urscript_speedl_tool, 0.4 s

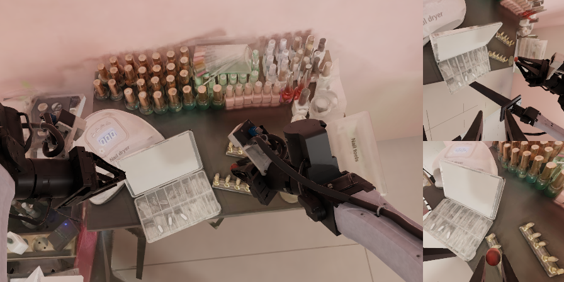R 55 711 298, -65 64 41, 60 10 80, 16. L -163 618 240, 67 69 27, 68 -72 13, 23. Camera 823, 0 89 45, 100 0 0

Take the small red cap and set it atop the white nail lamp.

speedl(in_tool([0.039, -0.051, 0.041, 0.59, 0.13, -0.42]), a=5) # right
rq_move(227) # right
speedl(in_tool([-0.003, -0.001, 0.064, -0.31, -0.12, -0.14]), a=5) # left
rq_move(195) # left
